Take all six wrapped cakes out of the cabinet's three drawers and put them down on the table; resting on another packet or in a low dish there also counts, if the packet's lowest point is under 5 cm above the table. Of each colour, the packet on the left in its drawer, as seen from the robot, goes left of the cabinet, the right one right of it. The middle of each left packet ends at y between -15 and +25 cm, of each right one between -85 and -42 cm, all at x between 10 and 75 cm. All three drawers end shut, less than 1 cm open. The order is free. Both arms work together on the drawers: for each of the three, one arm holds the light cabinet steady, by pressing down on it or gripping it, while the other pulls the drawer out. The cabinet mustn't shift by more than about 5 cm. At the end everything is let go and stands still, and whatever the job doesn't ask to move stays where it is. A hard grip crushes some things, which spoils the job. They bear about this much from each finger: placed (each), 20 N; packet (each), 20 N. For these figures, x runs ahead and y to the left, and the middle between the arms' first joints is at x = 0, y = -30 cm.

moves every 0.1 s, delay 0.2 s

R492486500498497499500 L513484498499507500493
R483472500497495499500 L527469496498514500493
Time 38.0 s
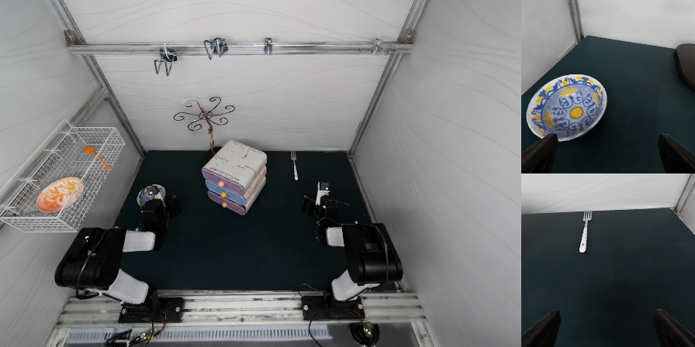C551 R564703382501544590600503497090 L402702375471538587594497533089

R476457501496493498500 L540454494499521501489
R471448502496491498500 L547449495498524501492
R473457498492491497500 L542465495495521502491
R476469493489492496500 L536482493493518503495
R478479491488492496500 L527493492492514503500
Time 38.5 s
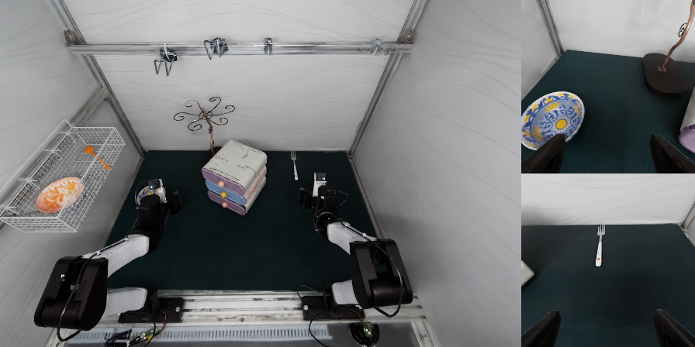C551 R557687384495543590600503504090 L413686374487536592599496515074

R478478491489492496500 L525493493494513502495
R477473492490492496500 L526483495497513502495
R476468493492492496500 L527477497500513501500
R473466494493491497500 L529476497501513501495
R471468495492491496500 L530477496501513501495
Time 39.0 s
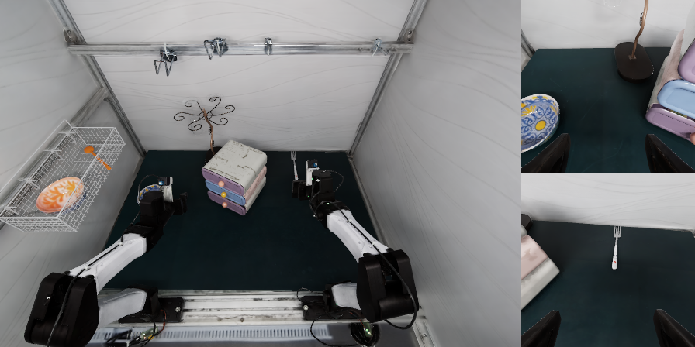C551 R548676384489552585599500513090 L424684371503544590600498498066

R474476495492492496500 L527479496501511501500
R472482497491492496500 L530478495501512501500
R472490497490492496500 L534477495501513501500
R467490499490491495495 L539477494501515501492
R465488501491491496495 L541478493501515500492
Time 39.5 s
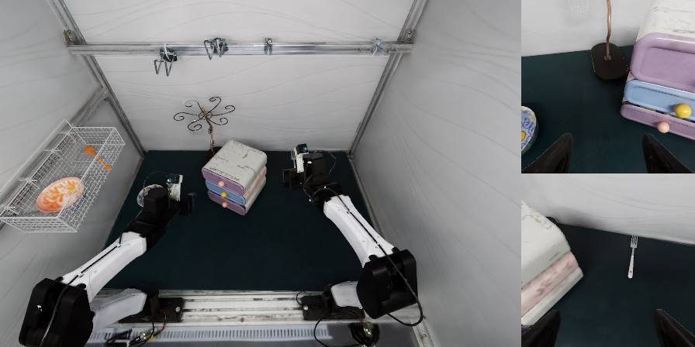C551 R536661385481556580597499524090 L435679369516546587598499483062

R463490502491491496491 L540481492501515500493
R463493503491491496494 L541485492500514500500
R463498503491491495492 L541488493500514501494
R463500503491491495494 L542490494500514501500
R463503503492491495492 L528492497501510501500
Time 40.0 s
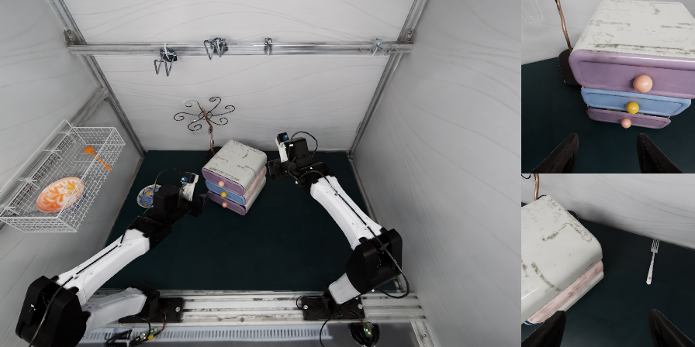C551 R521656388473564572593499535079 L451675366533547582593498464051

R462504504492491496495 L515491500502505500500
R462506504492491496493 L505490502502502500500
R461506505492491496495 L503490503
R474505500494493497500 L502490504
R477506499494493497494 L502489504
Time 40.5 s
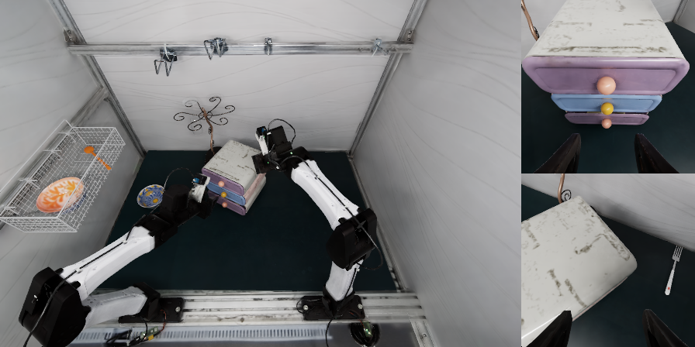C551 R505655393469570564589498545068 L459675363540549577589498455048

R479506498494494497494 L502491503
R476503502495494497500 L502494502
R481505498496494497500
R485507496495495497495
R488506496495496497495
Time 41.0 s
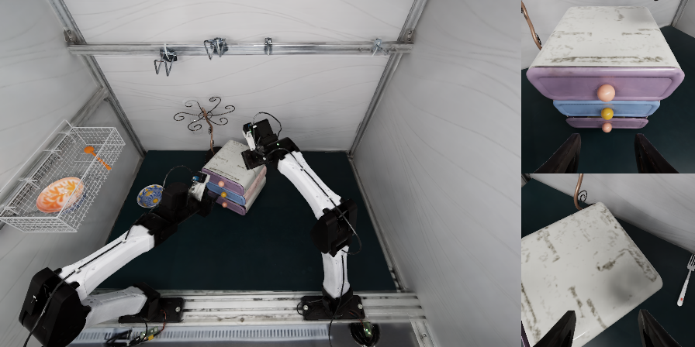C551 R495656396466573559586499551061 L460673364541548578589499454048

R486504499497496498500
R487506497496496498500
R488507496496495498500
R489505497496496498500
R489505497497496498500
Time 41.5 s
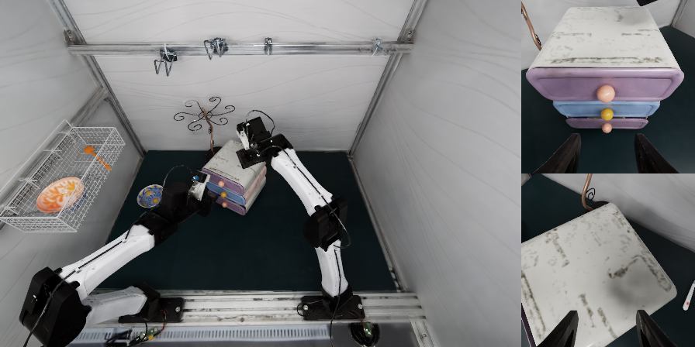C551 R490656397465575556584499554057 L460673365541547578589499454048

R489505496497496498500
R492506495497496498500
R495506495497497498500
R497506495497498498500
R497505496498498499500
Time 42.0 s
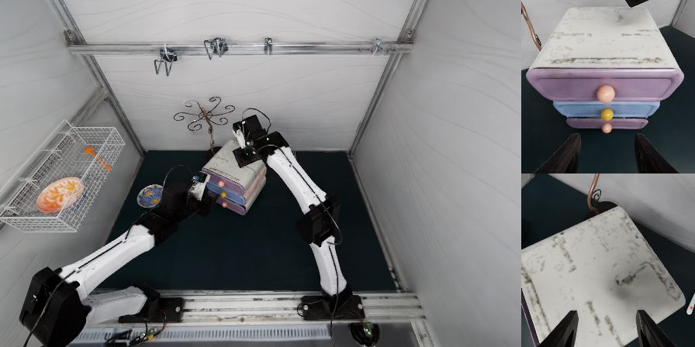C551 R487656397464576554583499555057 L460672365541547578589499454048

R496504497
R496504497
R496504497
R497503498
R499501499
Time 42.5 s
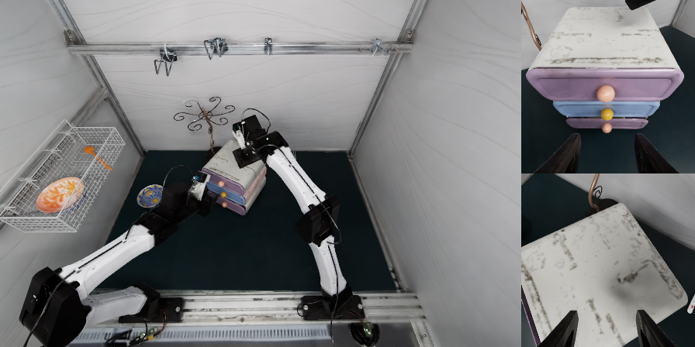C551 R487657397464577553583500556057 L460672365541547578589499454048

hold
hold
hold
hold
hold
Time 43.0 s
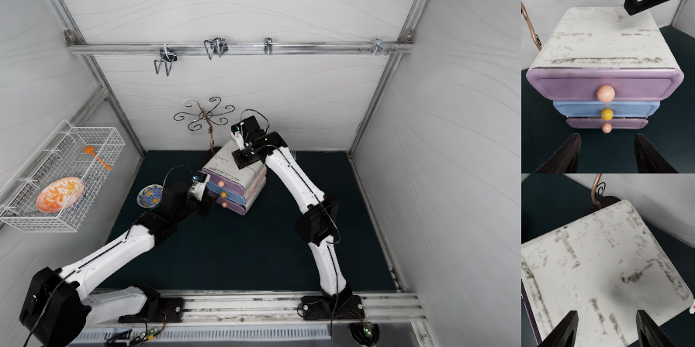C551 R486658396464578552582500557057 L460672365541547578589499454048

hold
R500510501502500501500 L505504511
R499519502503500502500 L509507520
R499517501504500502500 L510507521
R497497504507500505500 L510502520502500499495
R498495503506500504500 L509496519504500498495
R500497501504500503500 L509493520505500497500
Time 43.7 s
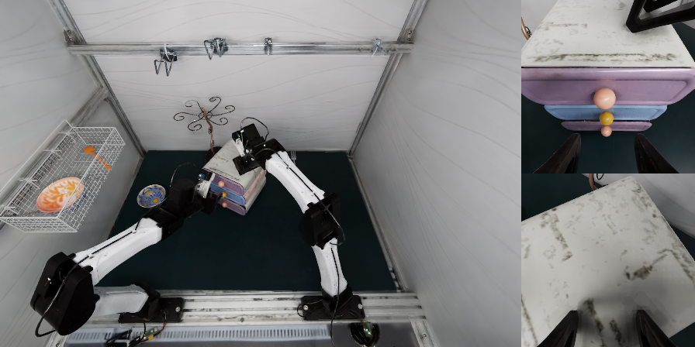C551 R487666396465579551582500557057 L462677369540551576589499454047

R502498498503500501500 L508495517504500498500
R502500497 L506496514504500498500
R503500497 L504495511504500498500
R504503496 L503496509503500498500
R504505495 L503497509503500499500
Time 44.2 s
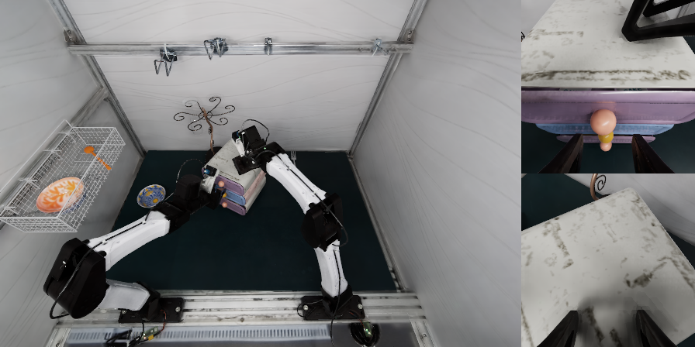C551 R486666397462575554582500557057 L465678374540550577589499454043

R505508494 L504498511503500499500
R505511493 L504499511
R505511493 L502498508
R505511493498500498500 L501496506
R505511493497500497500 L500494504503500499500
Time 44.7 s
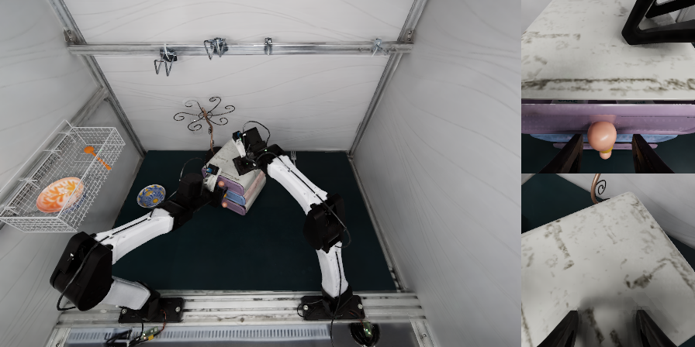C551 R486666397461573556582500557057 L467679377541550577589499454043

R505511493497500497500 L500494504503500499500
R505511493497500497500 L500495504
R505511493497500497500 L500495504
R505511493496500497500 L500496503
R505511493496500497500 L499498502
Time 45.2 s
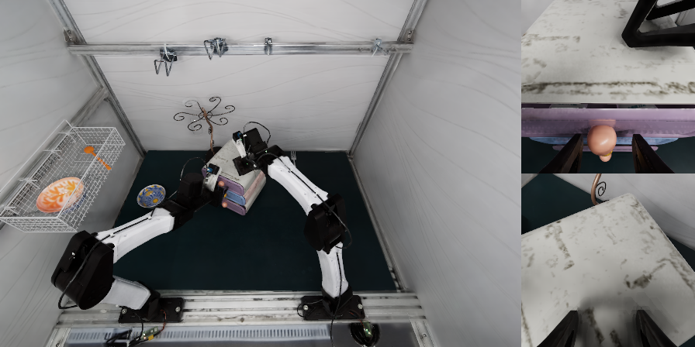C551 R486666397460572557582500557057 L467679378541549577589499454043

R505511494496500497500 L499498502
R505510494496500497500
R504509495496500497500
R504509495496500497500
R504509495496500497500
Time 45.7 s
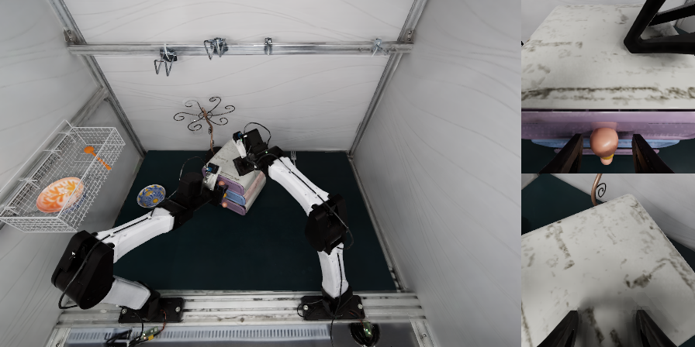C551 R486666397460572557582500557057 L467678378541548578589499454043

R504509495496500497500 L500500500500500500474
R504509495496500497500 L500500499500500500474
R504509495496500497500 L500501499499500500487
R504509495496500497500 L502501498499500500494
R504509495496500497500 L497504489499500500494
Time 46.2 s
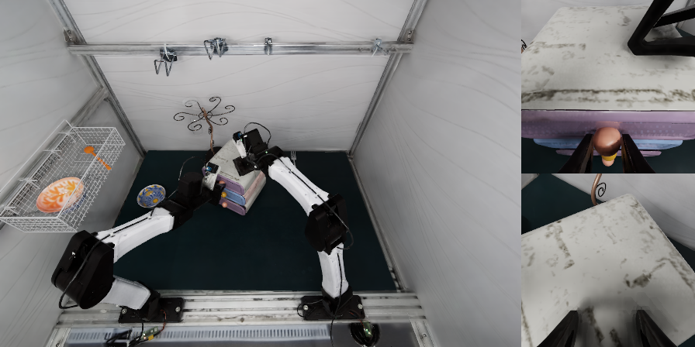C551 R486666397460572557582500557057 L466678379541547578589499454024

R504509495496500497500 L492507480499500500494
R504509495496500497500 L484510468496500501504
R503509495496500497500 L479513459493500503500
R503509495496500497500 L477513456490500505500
R503509495496500497500 L477513454487500506500
R503509495496500497500 L477512453486500507500
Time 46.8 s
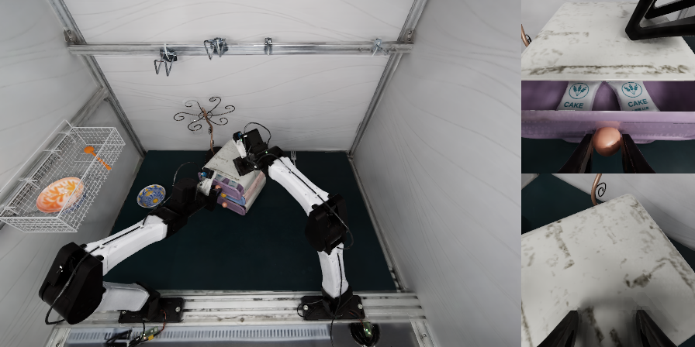C551 R486666397460572557582500557057 L463678372540547578589500454024

R503509495496500497500 L478512453485501507500
R503509495496500497500 L477512453485501507500
R503509495496500497500 L477511453485501507500
R503509495496500498500 L478509453485501507500
R503509495496500498500 L478507455485501507500
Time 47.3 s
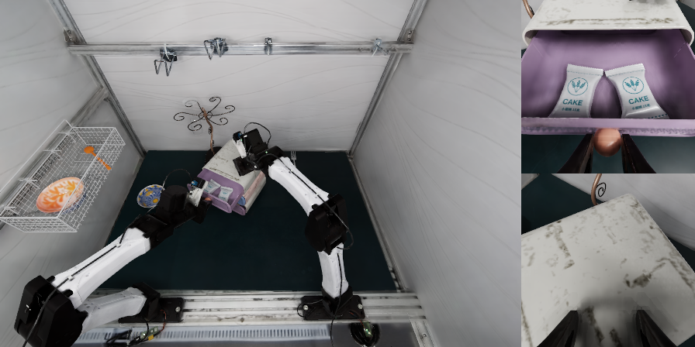C551 R486666397460572557582500557057 L455678357537559572589500455024

R503509495496500497500 L482504462487501506500
R503509495496500497500 L486502468489501505500
R503509495496500497500 L491501478492501504500
R503509495496500497500 L494500485494500502500
R503509495496500498500 L496499490496500501500
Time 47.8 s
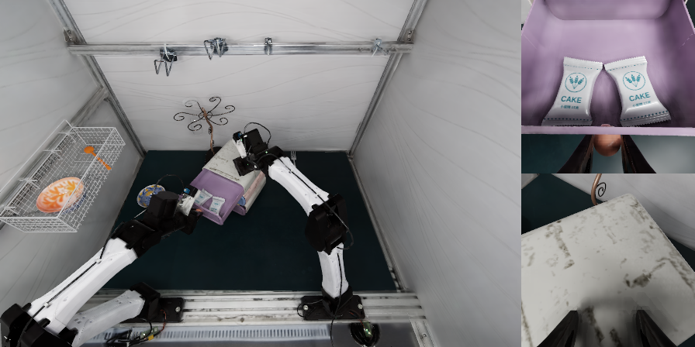C551 R486666397460572557582500557057 L449678346533569564589500454024

R503509495496500498500 L497499492
R503509495496500498500 L497499492498500501522
R503509495496500497500 L497499492498500501522
R503509496496500497500 L490491483493500503522
R503509496496500497500 L483484475487500506509
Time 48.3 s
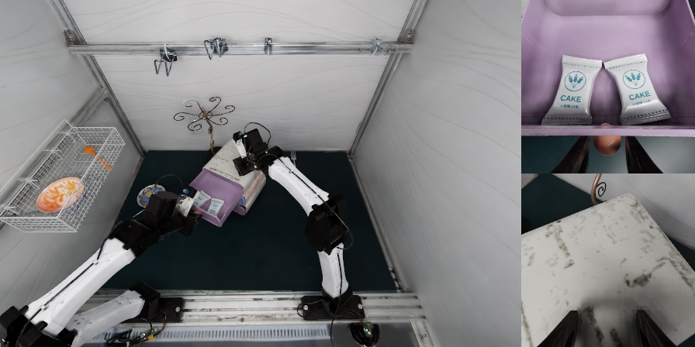C551 R486666397460572557582500558057 L449677344532571562589500454038

R503509496496500497500 L481474476482500509514
R503509496497500498500 L479473478478500512510
R502509497497500498500 L484488494473501515508
R502509497497500498500 L488501505470501516500
R502509497497500498500 L493515515472502515500
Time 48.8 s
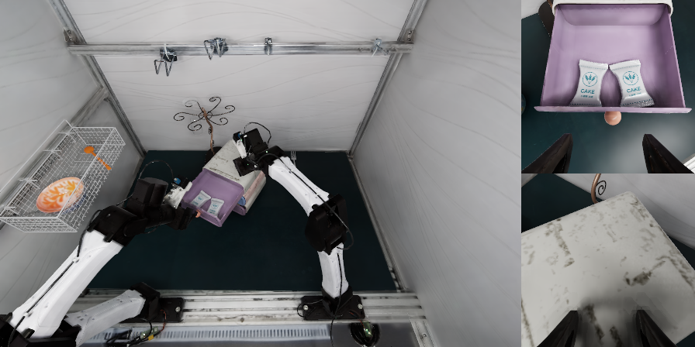C551 R486666396461573556582500558057 L445662341529578556589499455063

R502509497497500498500 L497520515476502512500
R502509497497500498500 L497516508482502509500
R502509497497500498500 L498510507487501507500
R502509497497500498500 L498509507489501506500
R502509497497500498500 L498510507490501505500
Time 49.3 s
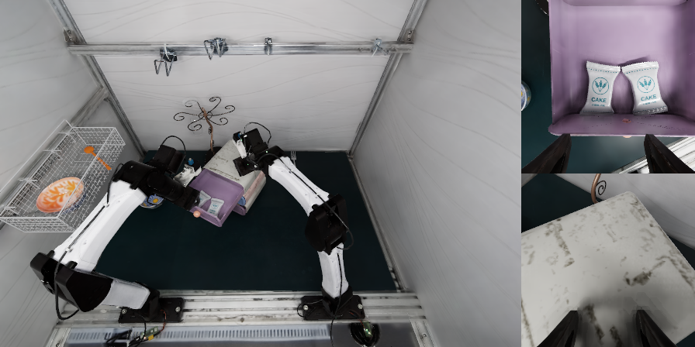C551 R486666396461573556582500558057 L445663352517593533589499455065

R502509497497500498500 L497510506491500505500
R502509497497500498500 L496510503492500505500
R502509497497500498500 L497509502492500504500
R502509497497500498500 L496509502493500504500
R502509497497500498500 L496510503493500504500
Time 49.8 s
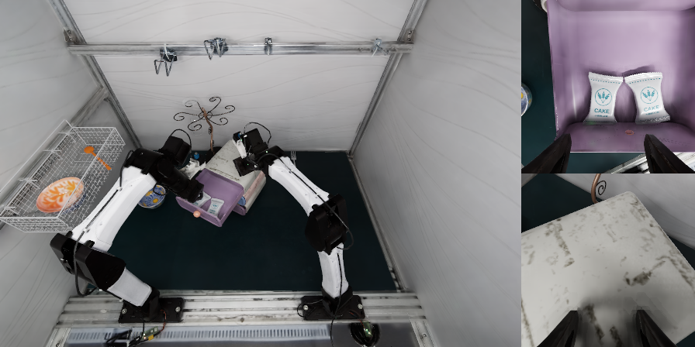C551 R486666396461573556582500558057 L446663357515595527589499455065

R502509497497500498500 L496510503493500505500
R503509497497500498500 L496510501493500504500
R502509497497500498500 L495509498494500504500
R503509497497500498500 L495509495494501504500
R502509497497500498500 L494509495495500503500
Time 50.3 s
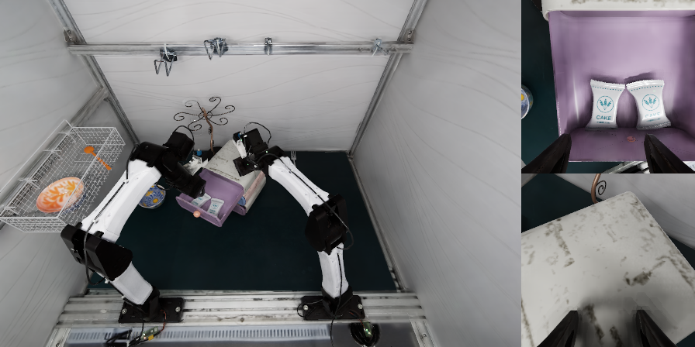C551 R486666396461573556582500558057 L447663360514596524589499455065

R503509497497500498500 L495509496495500503500
R502509497497500498500 L495510496495500503500
R502509497497500498500 L496509496496500503500
R503509497497501498500 L497507497497500502500
R503509497497500498500 L498504497
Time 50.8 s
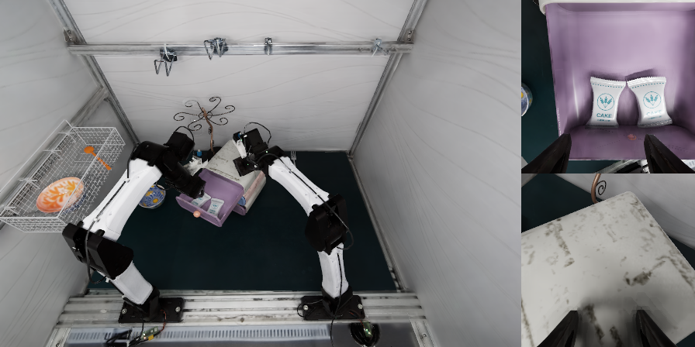C551 R486666396461573556582500558057 L446664359513597522589499454065

R502509497497500498500 L498504498
R502509497497500498500 L498504499
R503509497497500498500 L499503499
R503509497497500498500
R502509497497500498500
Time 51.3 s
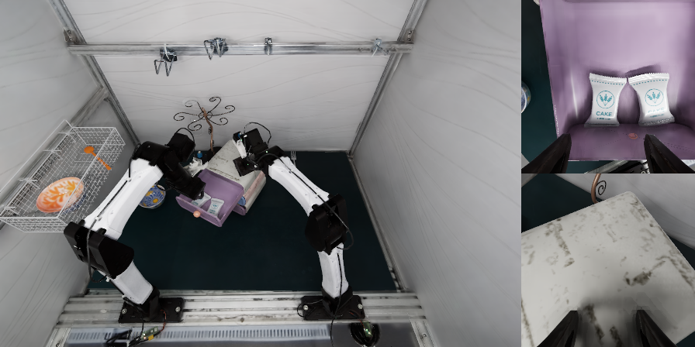C551 R486666396461573556582500558057 L446665358512597519589499454065

R502509497497500498500
R503509497497500498500
R503509497497500498500 L502508508
R503509497497501498500 L503516515
R503509497497501498500 L504525517
R502509497497500498500 L503528516
R502509497497500498500 L503519512
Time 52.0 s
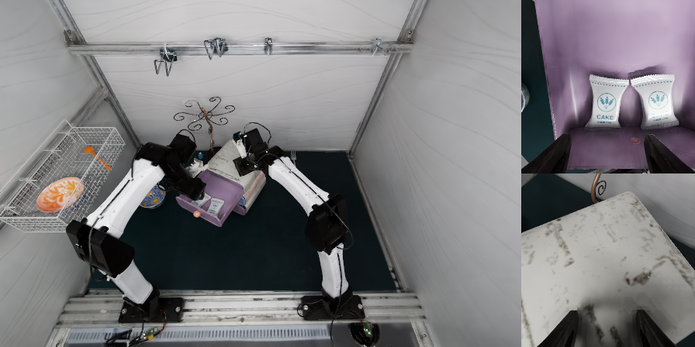C551 R486666396461573556582500558057 L446668359511598518589499455065

R502509497497500498500 L504514511504501499500
R502509497497500498500 L504512511504501499500
R502509497497500498500 L503513508503500499500
R502509497497500498500 L503510507503500499500
R502509497497500498500 L503505507503500499500
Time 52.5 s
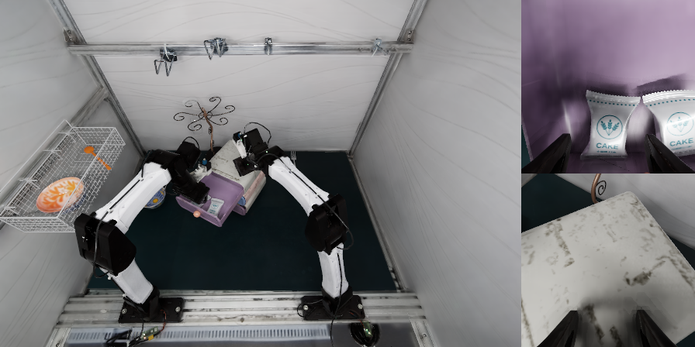C551 R486666396461573556582500558057 L446678361510598516589499454065

R502509497497500498500 L503503505503500498500
R502509497497500498500 L502503504503500498500
R502509497497500498500 L502505501
R502509497497500498500 L501503500503500499500
R502509497497500498500 L502500501504500498500
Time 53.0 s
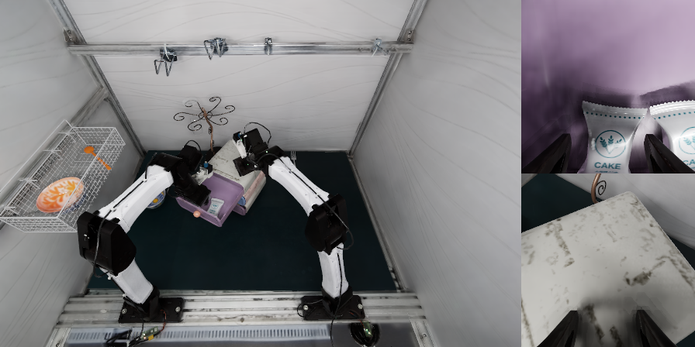C551 R486666396461573556582500558057 L446682362510598516589499454065

R502509497497500498500 L502496502504500498500
R502509497497500498500 L501496501503500498500
R502509497497500498500 L501496500
R502509497497500498500 L501496500
R502509497497500498500 L501496500
